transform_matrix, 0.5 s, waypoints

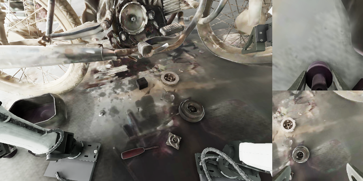R 275 -334 322, 48 1 -88, 0 -100 -1, 94. L -36 584 26, 25 23 -94, 70 -71 1, 44. Camera -76 0 550, 60 11 -79, 11 -99 -5
right matrix: 0.880 -0.004 0.475 0.275 -0.008 -1.000 0.007 -0.334 0.475 -0.010 -0.880 0.322; gripper: 0.094
left matrix: 0.665 0.704 0.248 -0.036 0.664 -0.710 0.235 0.584 0.341 0.009 -0.940 0.026; gripper: 0.044

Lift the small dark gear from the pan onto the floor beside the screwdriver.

right matrix: 0.880 -0.004 0.475 0.275 -0.008 -1.000 0.006 -0.334 0.475 -0.009 -0.880 0.322
left matrix: 0.662 0.698 0.274 -0.032 0.655 -0.716 0.243 0.587 0.365 0.018 -0.931 0.025; gripper: 0.000
